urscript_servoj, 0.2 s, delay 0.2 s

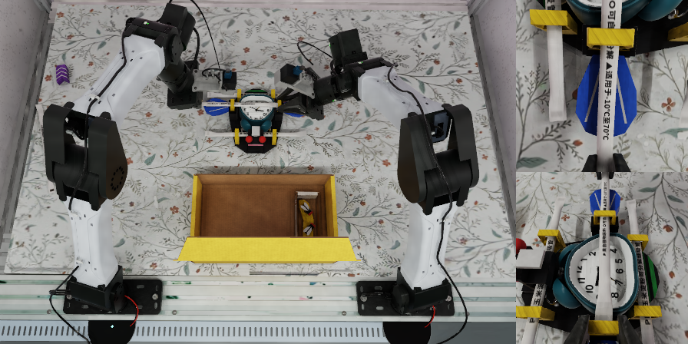R joints 15 128 91 -32 -53 -63, 424 -49 65, 0 83 -56, 100 -1 0, 24. L joints -16 129 110 -67 13 72, 425 144 68, 2 -24 -97, -100 -2 -2, 10. Camera -6 11 867, 31 -1 -95, 1 -100 1
servoj([0.2633, 2.2273, 1.5878, -0.5614, -0.9326, -1.1023]) # right
rq_move(188) # right
servoj([-0.2794, 2.2504, 1.9130, -1.1654, 0.2271, 1.2601]) # left
rq_move(227) # left

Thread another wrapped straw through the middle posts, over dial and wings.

rq_move(213) # right
servoj([-0.2846, 2.2546, 1.9130, -1.1595, 0.2430, 1.2602]) # left
rq_move(236) # left
